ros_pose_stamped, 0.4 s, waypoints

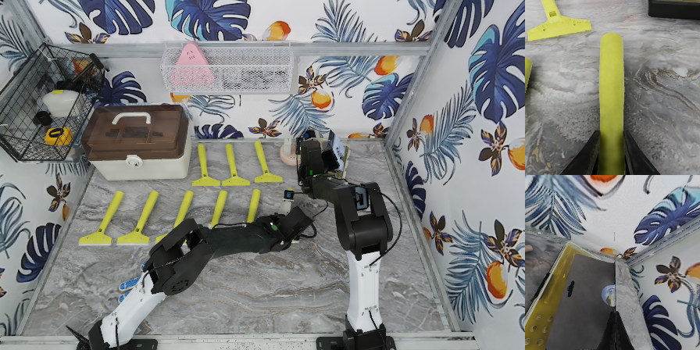R 575 -306 118, 78 -54 -32, -21 -70 69, 1. L 378 -145 17, 72 -15 -67, -19 -98 0, 23. Camera -128 -61 883, 62 -1 -78, -1 -100 0
right_pose: {position: {x: 0.5746, y: -0.3056, z: 0.1179}, orientation: {x: 0.807, y: 0.081, z: 0.445, w: 0.380}}
right_gripper: {position: 0.0011}
left_pose: {position: {x: 0.3780, y: -0.1448, z: 0.0175}, orientation: {x: 0.910, y: -0.089, z: 0.402, w: 0.041}}
left_gripper: {position: 0.0225}

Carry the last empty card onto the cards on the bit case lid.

right_pose: {position: {x: 0.5690, y: -0.3078, z: 0.1053}, orientation: {x: 0.791, y: 0.101, z: 0.417, w: 0.436}}
right_gripper: {position: 0.0000}
left_pose: {position: {x: 0.3750, y: -0.1431, z: 0.0097}, orientation: {x: 0.913, y: -0.093, z: 0.396, w: 0.035}}
left_gripper: {position: 0.0000}
